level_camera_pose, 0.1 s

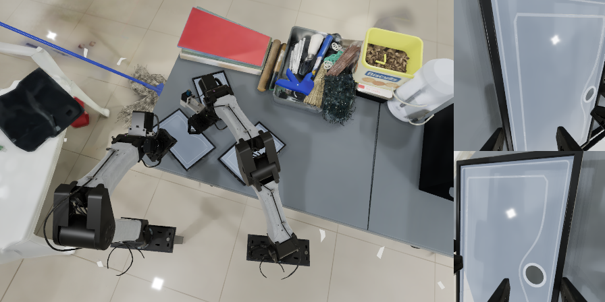R -112 855 408, -54 84 -8, 58 43 69, 48. L -198 850 336, 30 89 34, 69 -45 56, 49. Camera 902, 1 94 35, 100 -1 0
R472714352446584492558543569048 L450712334530589534569455556049

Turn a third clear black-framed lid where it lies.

R469718349442580485548548573048 L454712339533582547565444552048
